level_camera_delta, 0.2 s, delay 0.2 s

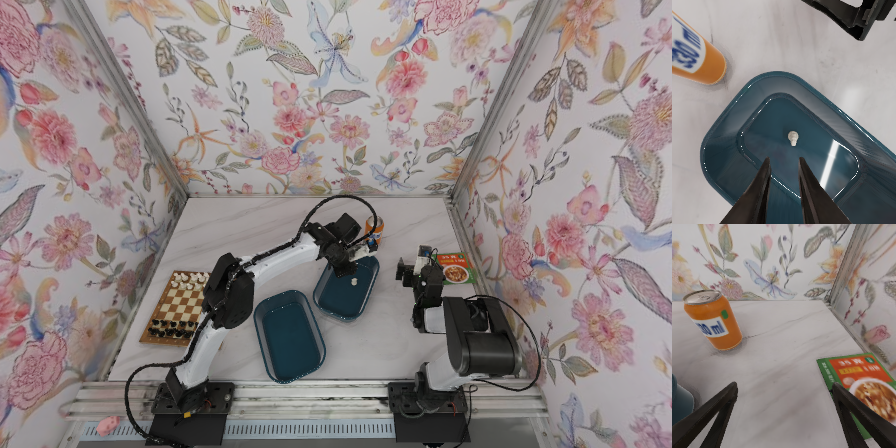R 267 793 490, 10 34 94, 100 -4 -9, 95. L 54 793 466, 40 90 16, 29 4 -96, 29. Camera 882, 1 77 63, 100 -1 0

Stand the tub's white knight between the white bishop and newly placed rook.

R500500500500500500500 L515512497499503499499
